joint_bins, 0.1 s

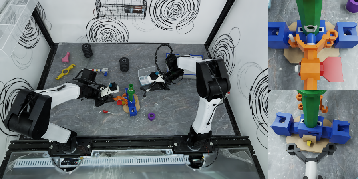R joints 12 111 72 -59 -54 -101, 284 -105 103, -24 77 -60, 95 31 1, 12. L joints -21 81 37 -20 38 53, 231 107 86, 11 -70 -70, -99 -15 -1, 13. Camera -196 20 860, 53 -4 -85, -3 -100 3

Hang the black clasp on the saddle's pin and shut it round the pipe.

133 135 138 121 127 122 0 128 128 128 128 128 128 0
